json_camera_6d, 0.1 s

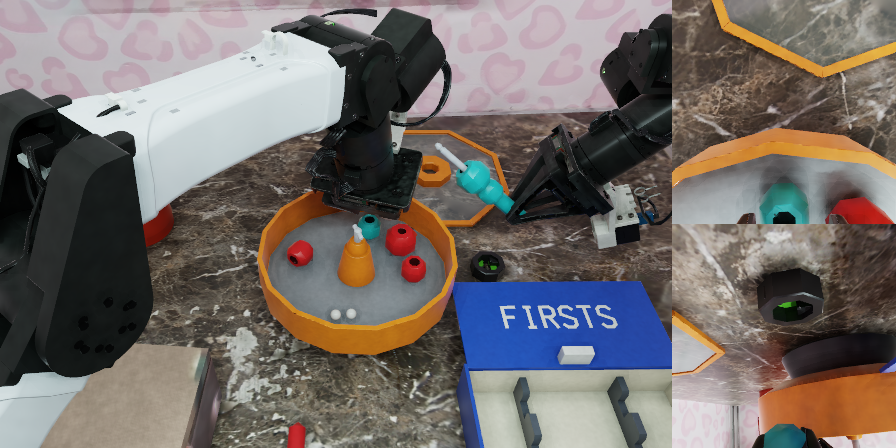R 209 -18 658, -68 52 52, -13 61 -78, 16. L 42 -20 657, 14 41 90, 95 22 -24, 33. Camera 543, 0 -71 -70
{"right": {"position": [0.209, -0.018, 0.658], "rotation": [0.724, 0.597, 0.346, -0.128, 0.608, -0.783], "gripper": 0.016}, "left": {"position": [0.042, -0.020, 0.657], "rotation": [0.293, -0.888, 0.355, 0.946, 0.215, -0.242], "gripper": 0.033}}

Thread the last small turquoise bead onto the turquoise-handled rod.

{"right": {"position": [0.209, -0.018, 0.658], "rotation": [0.724, 0.597, 0.346, -0.127, 0.608, -0.784], "gripper": 0.000}, "left": {"position": [0.040, 0.002, 0.677], "rotation": [0.304, -0.865, 0.399, 0.946, 0.226, -0.231], "gripper": 0.033}}
